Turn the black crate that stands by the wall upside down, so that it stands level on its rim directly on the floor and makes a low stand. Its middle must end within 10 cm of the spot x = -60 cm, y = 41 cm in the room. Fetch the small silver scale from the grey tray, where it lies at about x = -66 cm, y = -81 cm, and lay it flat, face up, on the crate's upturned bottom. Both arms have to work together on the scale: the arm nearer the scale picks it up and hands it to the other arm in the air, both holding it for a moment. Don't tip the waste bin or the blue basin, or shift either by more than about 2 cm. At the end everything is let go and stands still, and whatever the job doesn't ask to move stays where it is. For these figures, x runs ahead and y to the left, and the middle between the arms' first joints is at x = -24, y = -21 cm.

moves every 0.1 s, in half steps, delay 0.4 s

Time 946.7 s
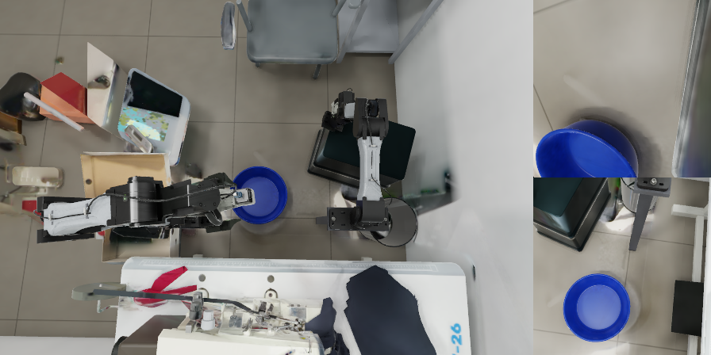C581 R482674261559581505511498401082 L566822367468594510590534471009

R470468444492524496500 L498544458490500498500
R470464438490526496500 L500528472494500498505
R468464432488530496500 L502510490
R476470448490522496500 L502500500500500498505
R472468452490524496500
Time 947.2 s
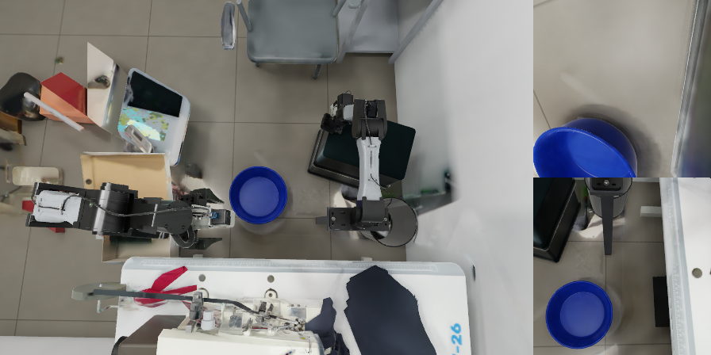C581 R473668250563577492496494400082 L566826364468594508590533471002

R464466448488528498500
R474472458490522498500
R466470460488524498500 L498498496
R458470456488528500500
R466474464490522500500 L498498496
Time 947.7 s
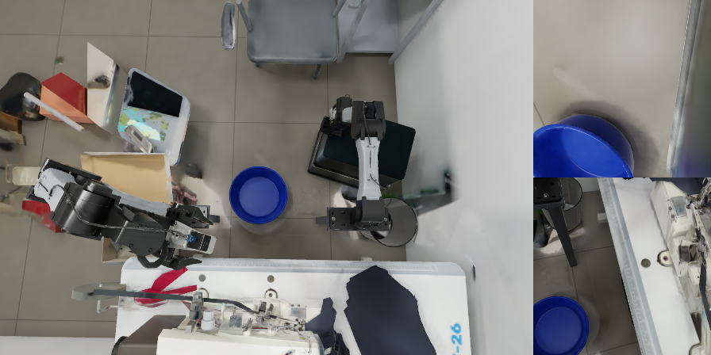C581 R466662238563573475475488404082 L566828362469595507590532470000

R468474472490520502500
R468478476492518502500
R464476474492522502500
R476482482494514502500
R484484490494508502500
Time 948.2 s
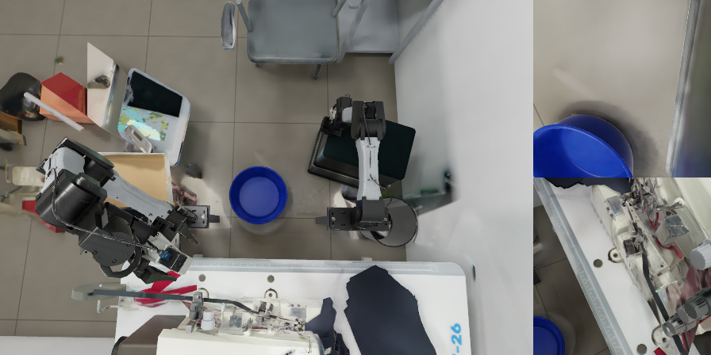C581 R457656229558568455454482413082 L566828362469595507590532470000

R484486490496508504500
R482486490496510502500
R484488490496510502500 L500498502
R488490492498508502500 L500496504
R490488492498508502500 L500498504
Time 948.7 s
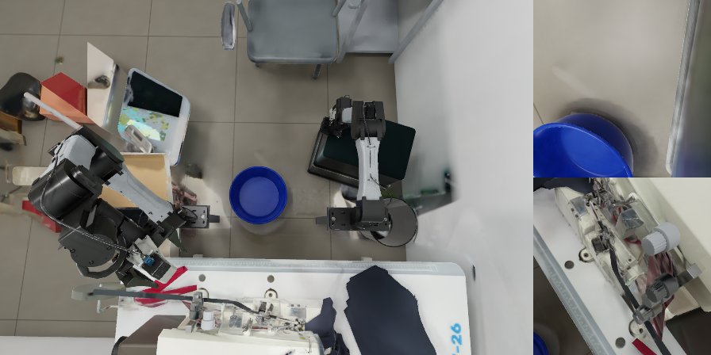C581 R450652225551565444442477422082 L566829362469595506590531470000

R486488490498510504500 L500496504
R484490488498510504500 L500498504
R488494488500508504500 L500498504
R496496492 L500498504
R504496498 L500498504
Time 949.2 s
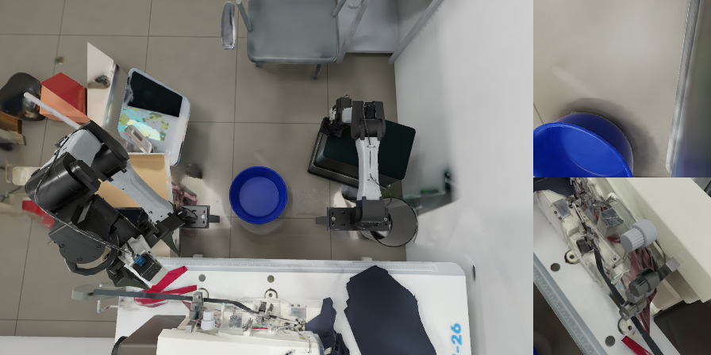C581 R447650225547563438437475426082 L566829362469595506590531470000

R506496498 L500498504
R506498496 L500498504
R506498496 L500498504
R506500494 L500498504
R504502492 L500498504
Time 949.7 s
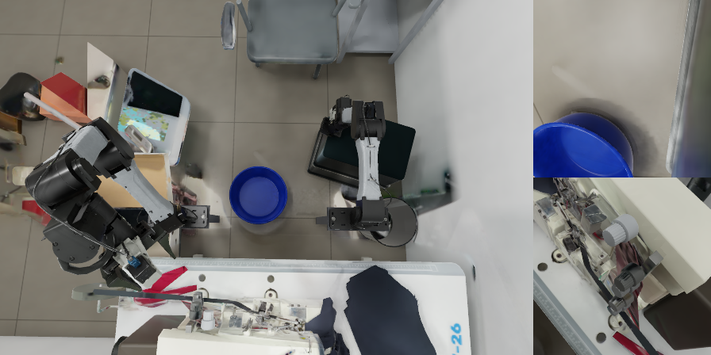C581 R444649223543562434433473431082 L566829362469595506590531470000

R504504492 L500498504
R504502496 L500498504
L500498504
L500498504
L500498504
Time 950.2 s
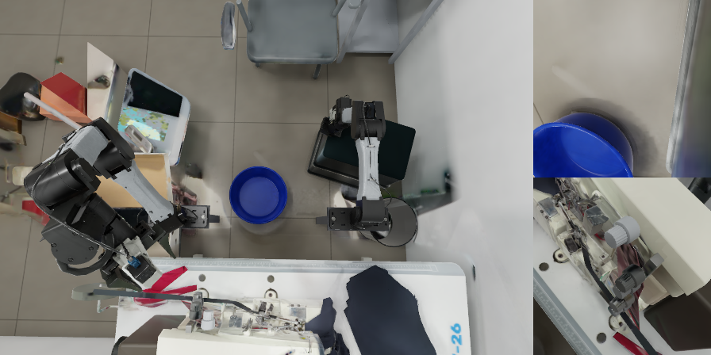C581 R444649223543563435434473430082 L566829362469595506590531470000

L514500498500502498500
L528502494500502496500
L548510482494506488500
L562518470492506482500
L576520465490508478500
L594526457486510472500
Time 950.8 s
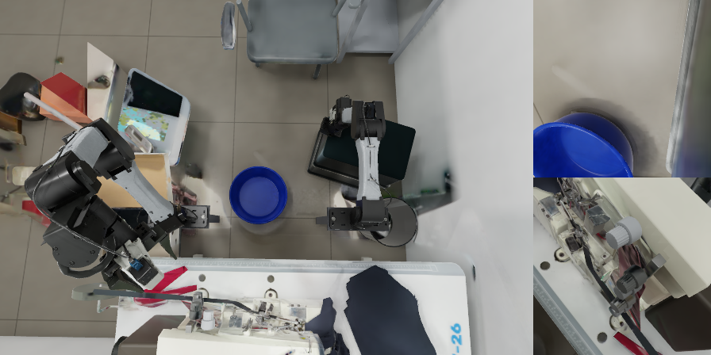C581 R445649223544563436435473429082 L566829362469595506590531470000

L602526453486510468500
L610526451486510466500
L618526449486510464500
L624526447484510462500
L628526445484508462500
L630528443484508462500
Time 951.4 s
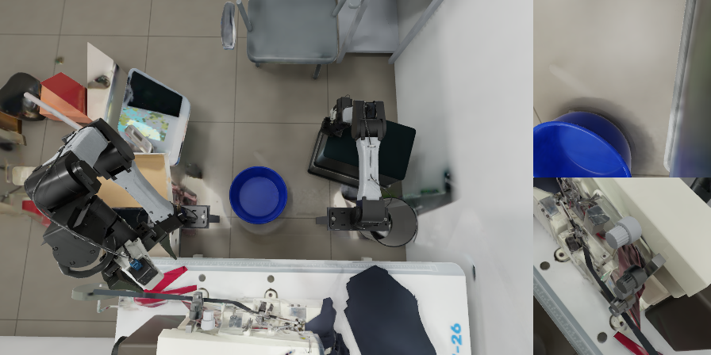C581 R445649223543563436434473429082 L567828361470595505590530470000

L630528441484508462500
L630528439484508462500
L630528435484508460500
L630528435484506460500
L630528433484506460500
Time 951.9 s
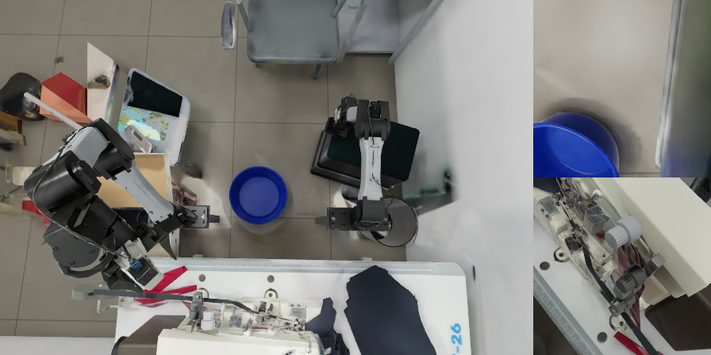C581 R445649223543563436434473429082 L572827360474596504591526469000

L628528433482506462500
L628528431482506462500
L628526433482506460500
L628526431482506460500
L628524431482506460500
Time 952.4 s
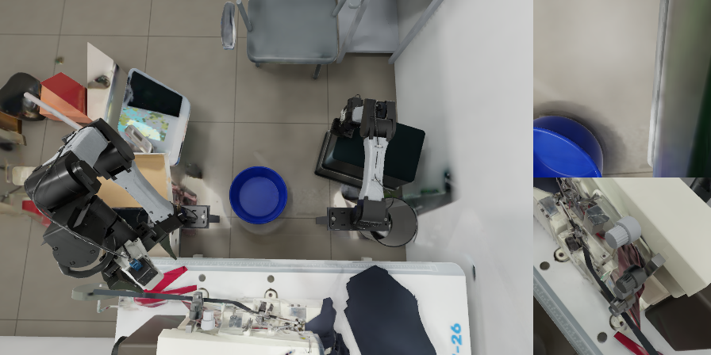C581 R445649223543563436434473429082 L581827359480598504593521469000

L628522431482506460500
L628522429480506460500
L614522433482506464500
L602522439482506466500
L588522439484506470500
